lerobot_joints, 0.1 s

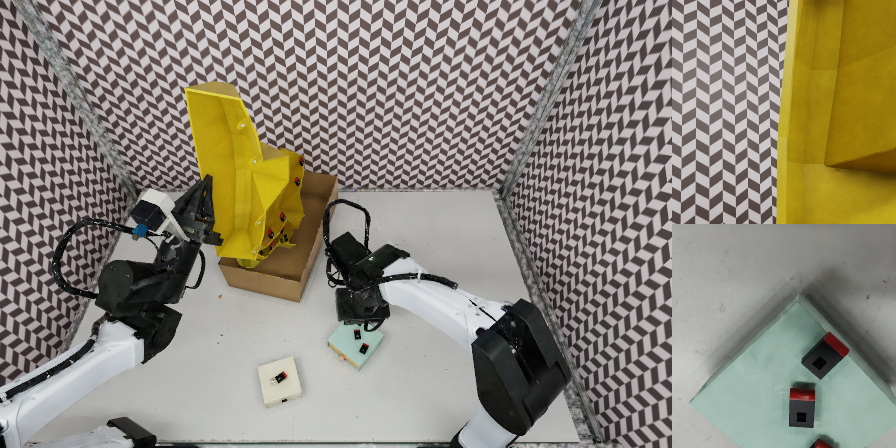R joints 38 94 70 -55 0 32, 263 -98 109, 16 12 -98, 11 -99 -10, 28. L joints -27 66 39 61 -2 5, 328 150 441, 76 -34 55, -38 -92 -4, 3. Camera -117 -60 870, 64 1 -77, 0 -100 0
{"right_j1.pos": 37.9, "right_j2.pos": 93.8, "right_j3.pos": 70.2, "right_j4.pos": -54.5, "right_j5.pos": 0.4, "right_j6.pos": 32.3, "right_grip.pos": 29, "left_j1.pos": -27.0, "left_j2.pos": 66.3, "left_j3.pos": 38.9, "left_j4.pos": 61.3, "left_j5.pos": -2.0, "left_j6.pos": 4.8, "left_grip.pos": 3}

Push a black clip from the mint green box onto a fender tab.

{"right_j1.pos": 37.9, "right_j2.pos": 93.8, "right_j3.pos": 70.2, "right_j4.pos": -54.5, "right_j5.pos": 0.4, "right_j6.pos": 32.3, "right_grip.pos": 30, "left_j1.pos": -24.7, "left_j2.pos": 63.4, "left_j3.pos": 37.9, "left_j4.pos": 63.9, "left_j5.pos": 3.7, "left_j6.pos": 3.4, "left_grip.pos": 0}
